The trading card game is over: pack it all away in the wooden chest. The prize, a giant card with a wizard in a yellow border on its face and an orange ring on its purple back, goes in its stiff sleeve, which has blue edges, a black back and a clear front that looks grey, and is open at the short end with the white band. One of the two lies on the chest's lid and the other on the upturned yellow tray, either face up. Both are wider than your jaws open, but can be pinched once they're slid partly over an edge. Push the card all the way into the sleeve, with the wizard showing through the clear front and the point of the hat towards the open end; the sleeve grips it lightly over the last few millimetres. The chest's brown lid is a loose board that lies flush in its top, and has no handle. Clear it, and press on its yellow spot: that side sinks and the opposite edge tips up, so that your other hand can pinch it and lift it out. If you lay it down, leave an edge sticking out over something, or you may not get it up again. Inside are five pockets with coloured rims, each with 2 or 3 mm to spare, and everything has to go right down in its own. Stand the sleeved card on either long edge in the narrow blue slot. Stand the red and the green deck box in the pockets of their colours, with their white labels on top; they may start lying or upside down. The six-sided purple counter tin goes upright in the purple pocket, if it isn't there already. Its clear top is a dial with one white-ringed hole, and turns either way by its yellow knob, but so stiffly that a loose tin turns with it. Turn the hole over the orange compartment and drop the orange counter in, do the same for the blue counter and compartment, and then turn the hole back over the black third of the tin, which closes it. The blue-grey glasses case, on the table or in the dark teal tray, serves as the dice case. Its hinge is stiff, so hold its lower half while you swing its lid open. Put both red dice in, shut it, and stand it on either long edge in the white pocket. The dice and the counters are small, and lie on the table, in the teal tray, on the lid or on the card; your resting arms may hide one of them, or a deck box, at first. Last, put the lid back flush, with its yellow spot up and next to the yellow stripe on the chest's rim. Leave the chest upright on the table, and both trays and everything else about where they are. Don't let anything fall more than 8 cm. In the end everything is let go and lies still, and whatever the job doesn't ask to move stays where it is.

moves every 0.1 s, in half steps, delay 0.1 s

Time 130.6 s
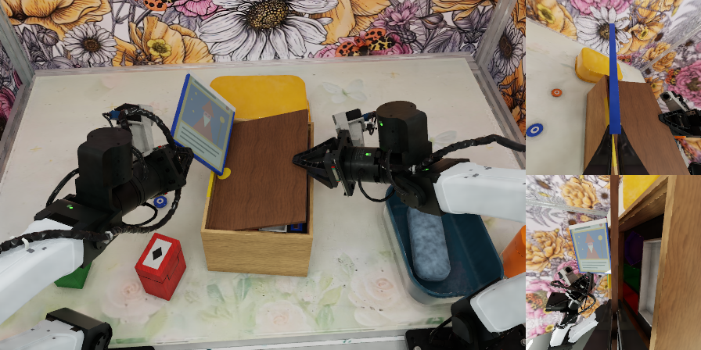C553 R511661380412534534535594497006 L467655380549540577578440482007

R503490495495498497495 L493406513523498491493
R503476495493500496495 L496404516523496489493
R511460497496500493495 L498374518525496490493
R515450499498500491495 L499344520528496488493
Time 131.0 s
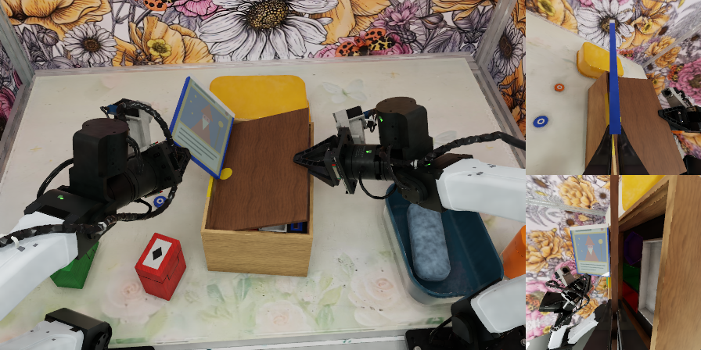C553 R511660380413537534538592497006 L466654379549544575578440484007

R511456499 L501350523530496487493
R530458512506502493494 L502348525537496484493
R551456525514506487495 L503352528539498485493
R553458528514506487495 L503356528541498483493
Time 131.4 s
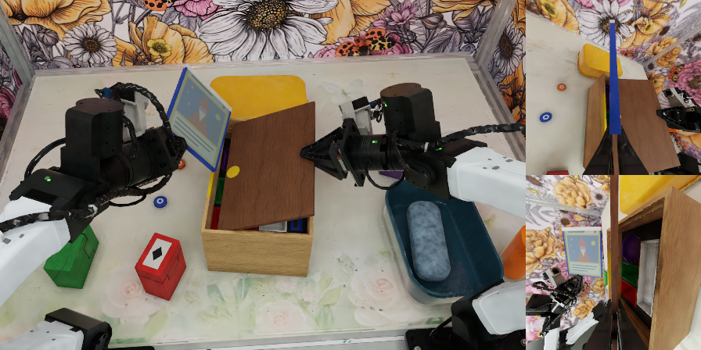C553 R516655380416544533545589497006 L465646378548549573580441487008

R535468523515506491494 L504358532546498482493
R539464541519508490494 L507370531546498482493
R553454559526510488495 L507376529546498482493
R566442574531512483495 L507372531548498481493
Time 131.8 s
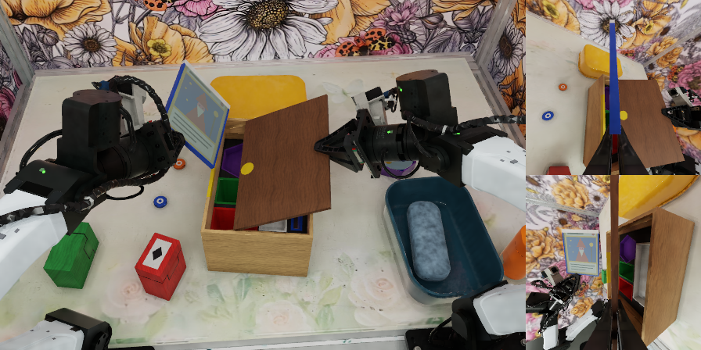C553 R521652381418548532550587497006 L465644378547549573580441488008

R561430594536514488494 L509370531548498481493
R553418612539514493495 L509370531548498481493
R547408627542516498495 L509370531548498481493
R538414614543518500495 L509370531548498481493
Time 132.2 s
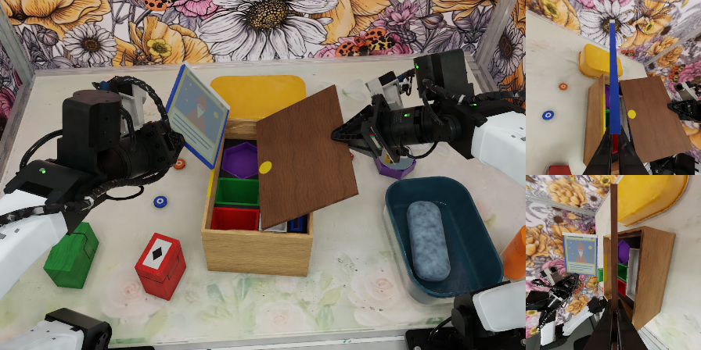C553 R528649386420552530554584499006 L465644378547549573580441488008

R531418600545518503495 L507376531548498483493
R522412611546516507495 L508390527543498484493
R522400635549516510494 L506410524537498484493
R518404628549516510495 L505428522530498487493
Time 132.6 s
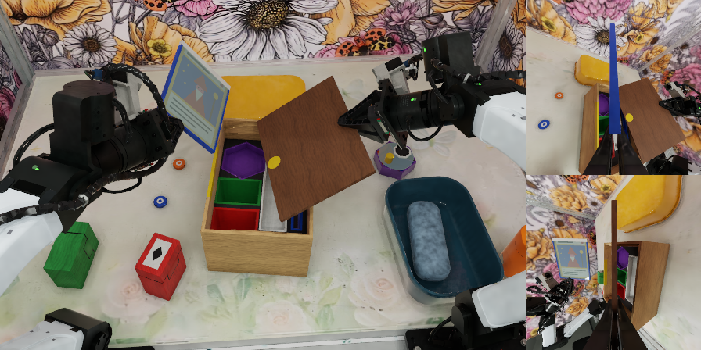C553 R530646392420551531554584500006 L465635380548540578578440482008

R517400632553514511495 L505444520525500490493
R505410594544506515495 L504454516522500493493
R491412595538496520495 L503462513518500494493
R485416601535490523495 L504470509514500495493
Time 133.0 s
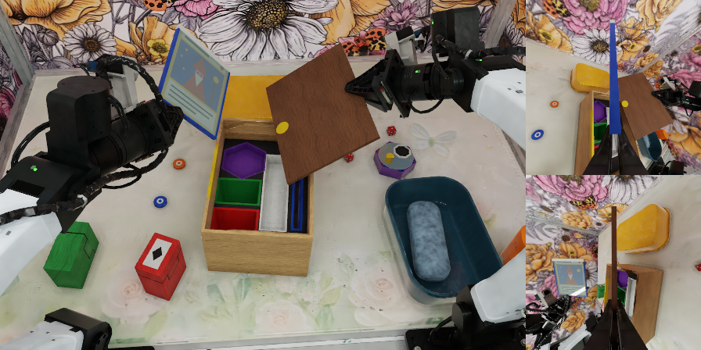C553 R534642407424548543555583505006 L466631381549533580576439479008

R480412613536486528495 L502480507511500497493
R481416584535486525494 L501488504507500498493
R477420577534484527494 L500496502
R474422580532482531495
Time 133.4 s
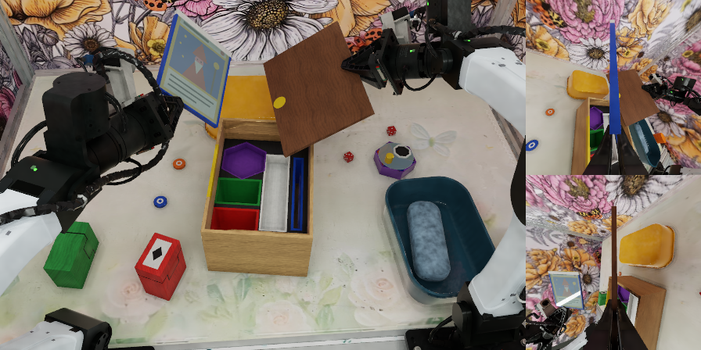C553 R533641420420542543551586510006 L466627382550528582575439475008

R471426600533480533495 L500506498
R474444603531480534495 L500508498
R476454595529478534495 L500508498
R478456589529478534495 L500508498
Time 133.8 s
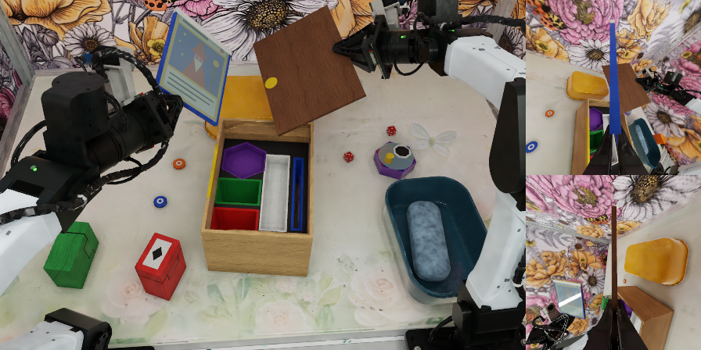C553 R530644435415533540542590514006 L466627383550528582575439475008

R480462582529478534494 L500508498
R482470574527478531495 L500508498
R485480568525478531494 L500508498
R488464547525482525494 L500508498
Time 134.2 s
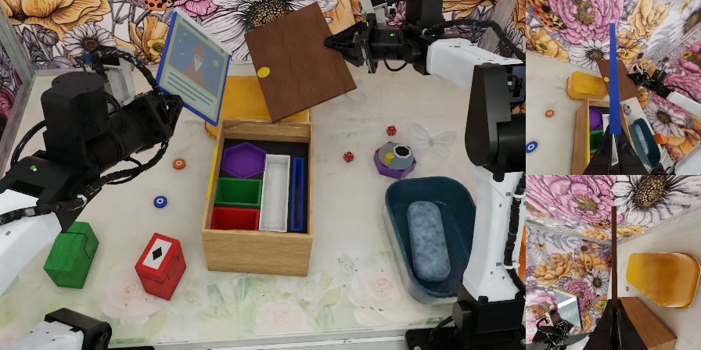C553 R528650446410525536532593517006 L466627383550528582575439475008

R492474539521484524494 L500508498
R493480535518484525494 L500508498
R493496546518484527494 L500508498
R496492532517488521494 L500508498
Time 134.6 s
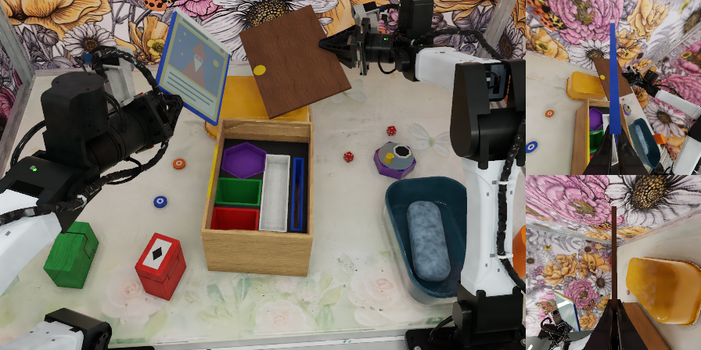C553 R526656453407517532524596517006 L466627382550528582575439475008

R498502524512490519494 L500508498
R497500520511490521494 L500508500
R496510524511490523494 L500506500
R500502518512490519494
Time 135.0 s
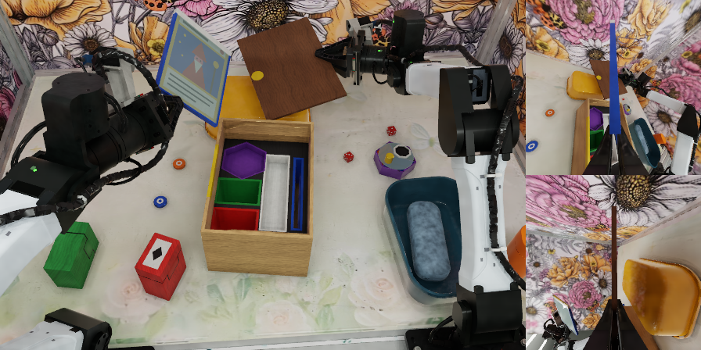C553 R525667458405512530516598511006 L466628382550528582575439476008

R500510510505492520494
R499506506505492520494
R499500506507494520494
R500508502506494518494
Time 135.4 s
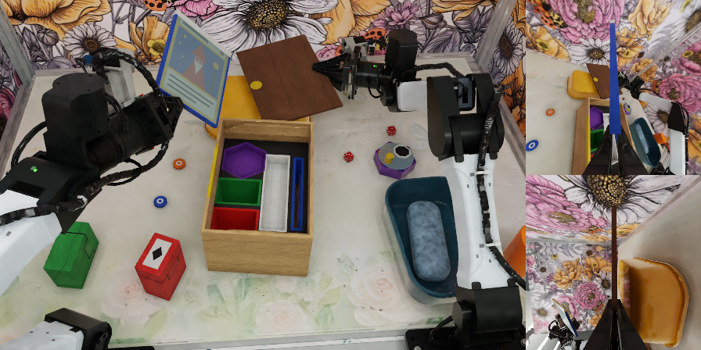C553 R525678460405508529509600501006 L466628382550529582575439476008

R498504500504496516494
R499490498509496515494
R497484497512496511494
R497486497514496510494
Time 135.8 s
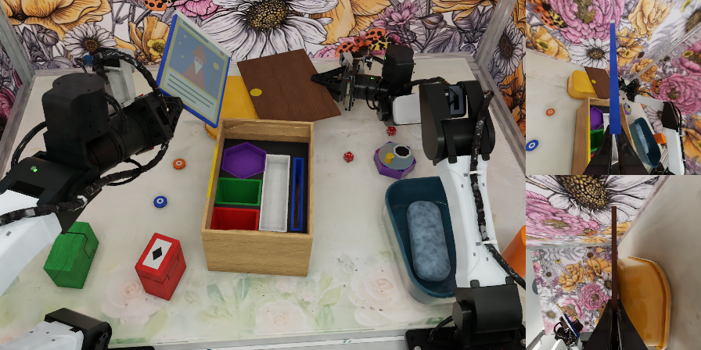C553 R525684460405506529505600494006 L466628382550529582575439476008

R497490495514496510494
R497490495515496508494
R497494495513494507494
R499498498511494505494
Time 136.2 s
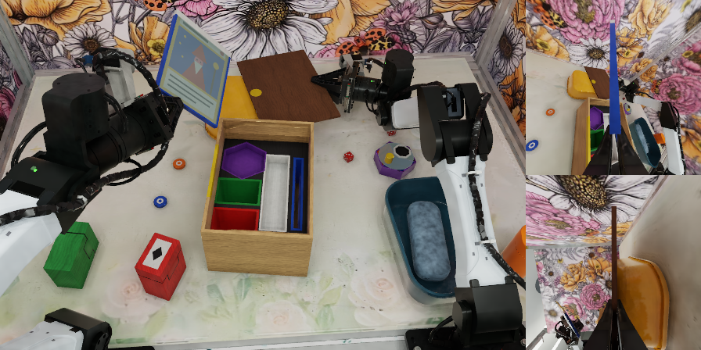C553 R525685460405504530503600496006 L466628382550529582575439476008

R499502498511494505494
R497504495509496504494
R497506495509496504494
R497510495507496504494
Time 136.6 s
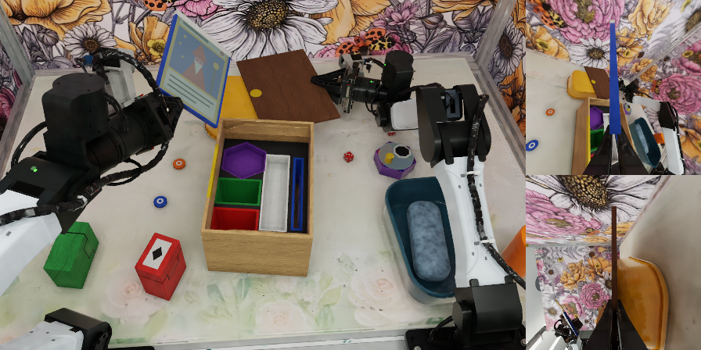C553 R525685460404503529503600498006 L466628382550529582575439476008

R499510496505496503494
R499510496503496503494
R499508496
R497510495
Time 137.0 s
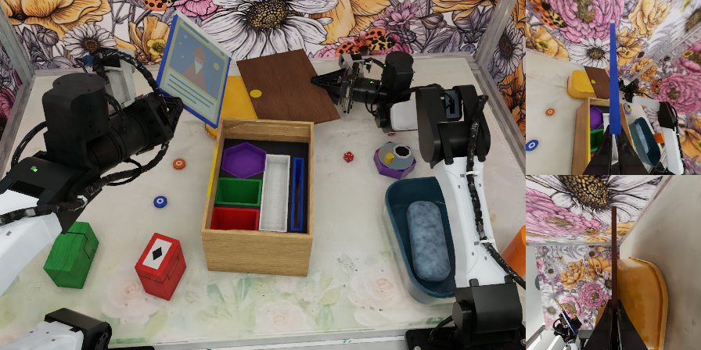C553 R525685460404503529502600499006 L466628382550529582575439476008

R497510495
R497510495
R500508494
R500506494
R500506494
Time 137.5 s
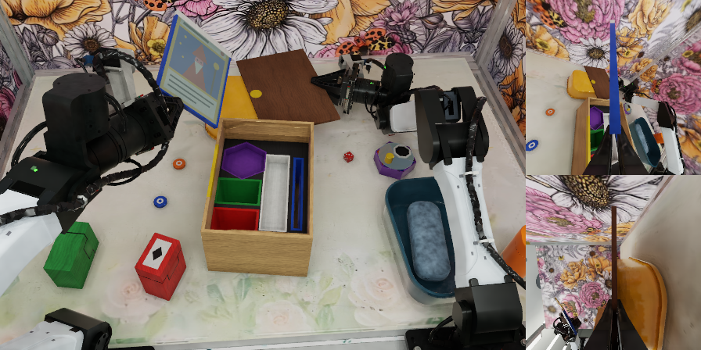C553 R525686460404501529501600500006 L466628382550529582575439476008

R500504494
R499504496
R499504496
R499504496
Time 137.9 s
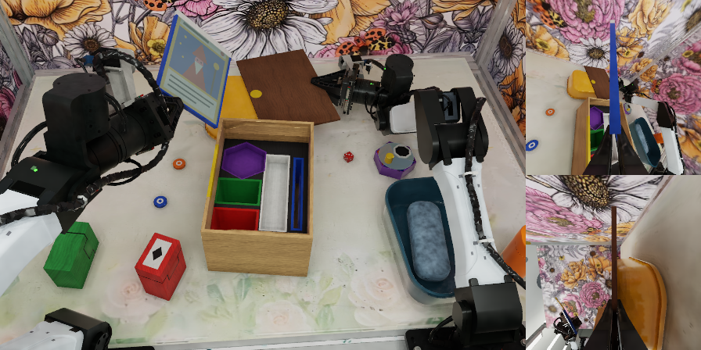C553 R525686460404501529501600500006 L466628382550529582575439476008

R499504496
R499504496
R499504496
R499504496
R499504496
R499504496
R499502496
R499504496500498500523
R499504498500498500523
R500500502500502500517
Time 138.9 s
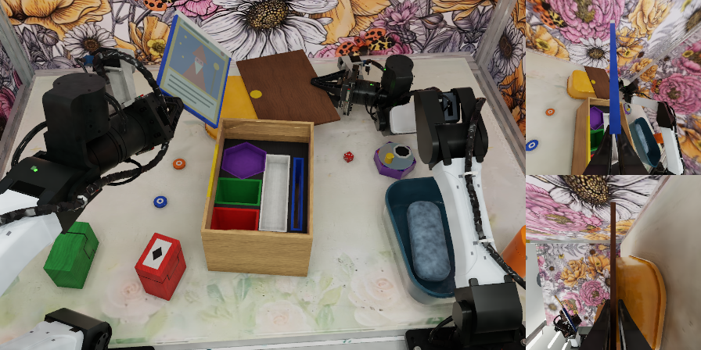C553 R524687458403501525501600500019 L466628382550529582575439476008

R503482513504508501500
R504482516502510500500
R504482516502508500500
R503482513502508500500
R503482513502508500500
R501482513502508500500
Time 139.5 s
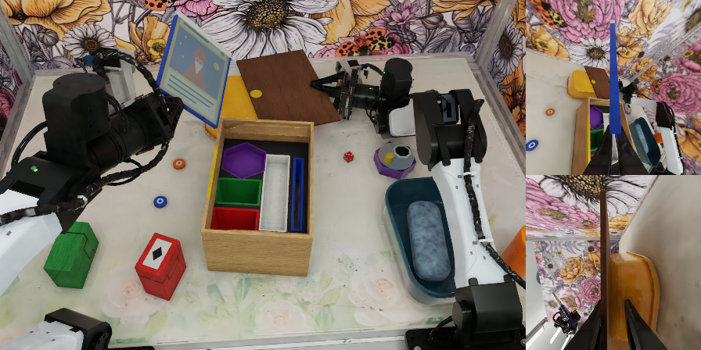C553 R524689457403501524501600500027 L466628382550529582575439476008

R501484511502506500500
R502484509
R501486504
R500486500
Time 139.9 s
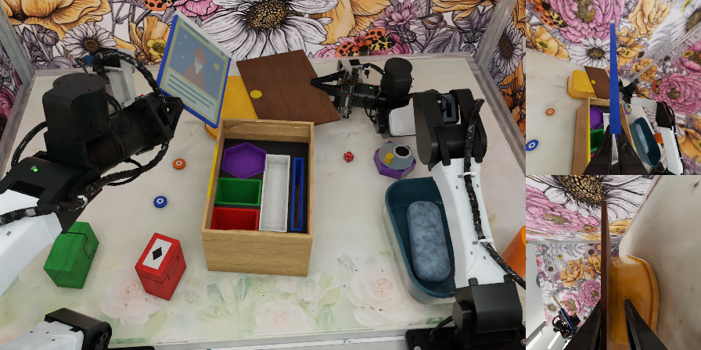C553 R525689459404502527501600499027 L466628382550529582575439476008

R499486498
R499486498
R499486496
R499488496
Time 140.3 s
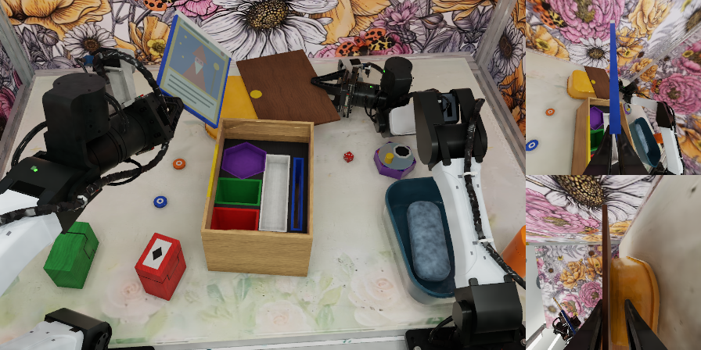C553 R525688459404502528501600499027 L466628382550529582575439476008

R499492496
R497496495
R497498495
R499498496
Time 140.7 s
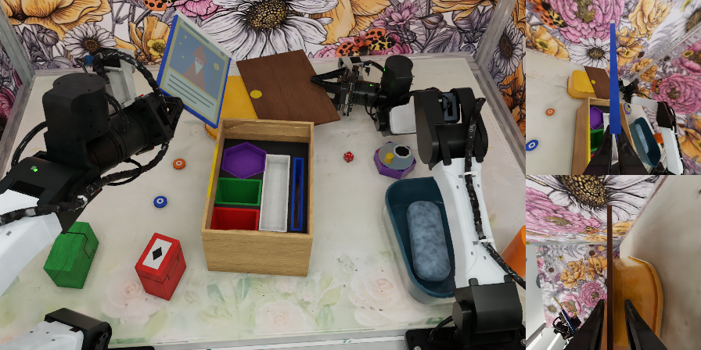C553 R525687459404502528501600499027 L466628382550529582575439476008

hold
hold
hold
hold
